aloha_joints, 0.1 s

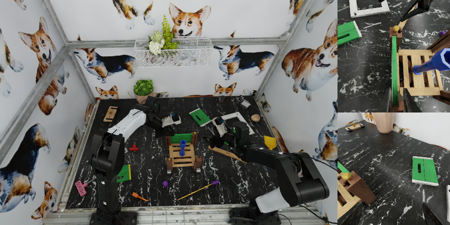R joints 9 86 34 22 -28 -12, 374 -164 116, 68 59 -45, 64 -77 -4, 88. L joints -21 113 91 -49 42 59, 364 39 141, -3 -70 -71, -100 -1 6, 18. Camera -130 61 891, 64 -1 -76, -3 -100 -1
[-0.364, 1.973, 1.589, -0.861, 0.733, 1.028, 0.20, 0.156, 1.496, 0.587, 0.392, -0.494, -0.218, 0.94]

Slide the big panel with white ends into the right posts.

[-0.369, 1.943, 1.602, -0.856, 0.725, 1.027, 0.18, 0.145, 1.657, 0.754, 0.286, -0.416, -0.243, 1.00]
